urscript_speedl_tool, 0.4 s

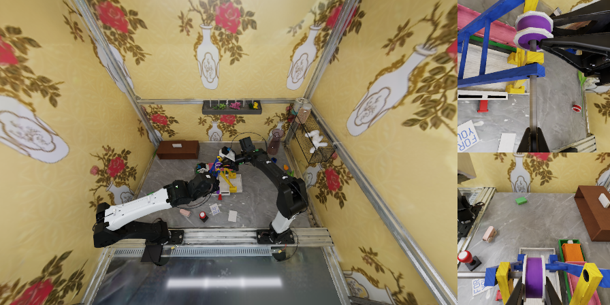R -42 633 450, -90 44 -1, -2 0 100, 20. L -64 637 341, 45 64 62, 81 -59 2, 6. Camera 893, 0 76 65, 100 1 0

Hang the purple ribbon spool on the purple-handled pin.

speedl(in_tool([0.000, 0.000, 0.000, 0.00, 0.00, 0.00]), a=5) # right
rq_move(255) # right
speedl(in_tool([0.011, -0.002, 0.008, 0.00, 0.00, 0.00]), a=5) # left
rq_move(255) # left
